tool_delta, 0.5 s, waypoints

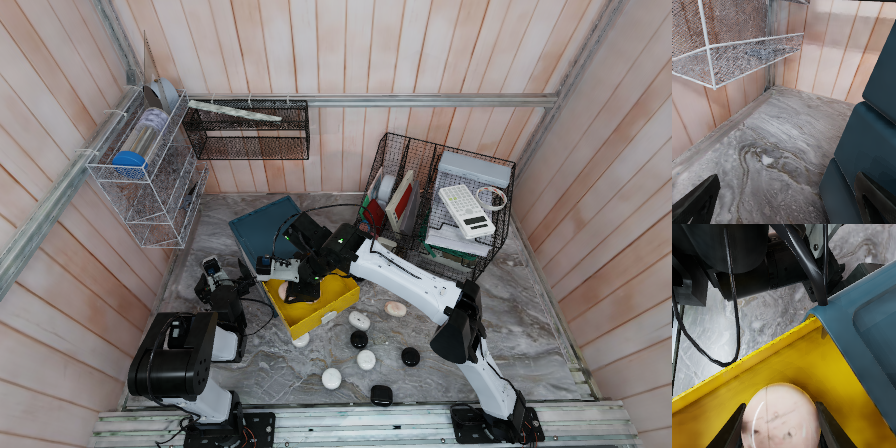R -112 703 367, -56 83 -1, -3 0 100, 48. L -312 778 468, -40 15 90, 91 -7 41, 97. Camera 888, 0 78 63, 100 0 0

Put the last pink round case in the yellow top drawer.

R503486495503505497515 L500500500
